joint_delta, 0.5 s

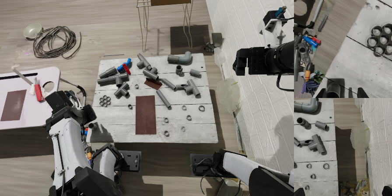R joints -12 77 97 -84 -6 -11, 273 -254 305, 45 1 -89, 0 -100 -1, 95. L joints 40 58 35 -44 3 9, 179 348 83, 33 21 -92, 51 -86 -1, 39. Camera 0 0 700, 39 12 -91, 5 -99 -11

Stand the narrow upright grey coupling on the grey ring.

L575403448456522533499
